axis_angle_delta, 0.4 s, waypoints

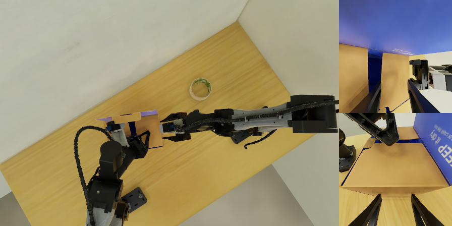R 169 3 104, 35 79 -51, 92 -40 1, 59. L 192 82 168, 32 -68 -66, -28 -74 62, 51. Camera 128 7 949, 10 -6 -99, -53 -85 0

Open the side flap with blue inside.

right position: -0.3 -0.8 0.1; rotation: 0.38 0.44 0.81 0.2; gripper: 6.0
left position: -0.3 -0.4 1.4; rotation: -0.26 0.70 0.66 0.8; gripper: 5.0
